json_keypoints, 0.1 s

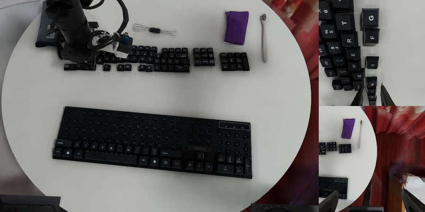R 280 -354 295, 45 2 -89, -1 -100 -3, 92. L 376 181 32, 0 0 -100, -100 1 0, 24. Camera 26 -13 535, 42 3 -91, 3 -100 -2
{"right": {"points": [225.3, -356.5, 402.2, 280.3, -298.1, 296.9, 279.4, -409.8, 293.8]}, "left": {"points": [376.1, 180.9, 151.7, 354.0, 181.7, 31.8, 397.7, 181.2, 31.7]}}

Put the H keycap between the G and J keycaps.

{"right": {"points": [225.1, -356.4, 402.4, 280.1, -297.9, 297.2, 279.5, -409.7, 294.1]}, "left": {"points": [373.6, 181.4, 146.1, 350.5, 182.6, 26.4, 394.0, 182.1, 25.9]}}
